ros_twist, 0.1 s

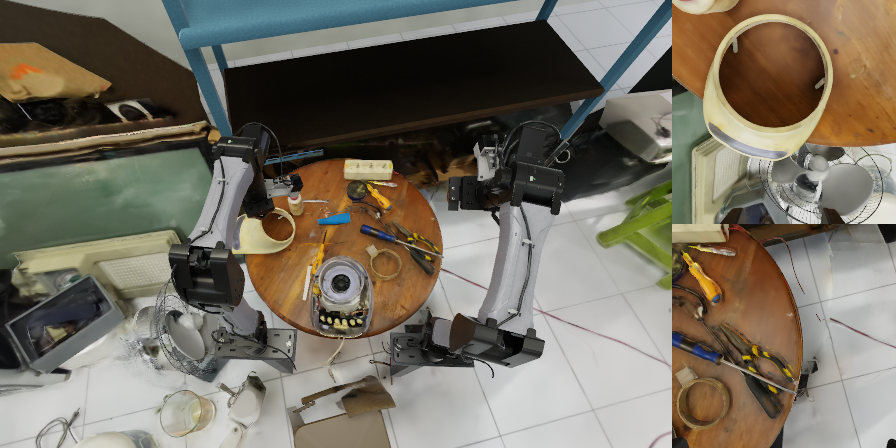R 277 -271 312, 47 2 -88, 1 -100 -1, 92. L 297 220 194, 6 5 -100, -92 -39 -7, 37. Camera -138 6 958, 46 2 -89, 3 -100 -1

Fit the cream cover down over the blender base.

right_twist: {linear: {x: 0.000, y: 0.000, z: 0.000}, angular: {x: 0.00, y: 0.00, z: 0.00}}
right_gripper: {position: 0.092}
left_twist: {linear: {x: 0.014, y: -0.053, z: -0.105}, angular: {x: 0.22, y: 0.36, z: -0.82}}
left_gripper: {position: 0.036}
